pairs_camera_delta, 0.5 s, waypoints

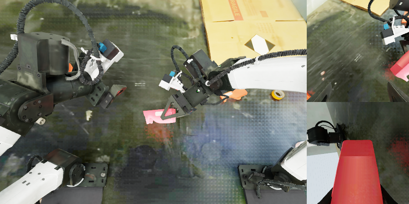R 44 47 542, -76 60 26, 38 8 92, 51. L -114 -69 461, 48 -26 83, 66 73 -15, 86. Camera 595, 0 -45 -89

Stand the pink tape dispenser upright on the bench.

R: position x=+6 y=-79 z=-43 rotation rx=-49.2 ry=+25.1 rz=+20.5 grip=-40 | L: position x=+81 y=+31 z=+14 rotation rx=+13.2 ry=+13.5 rz=+17.4 grip=+1
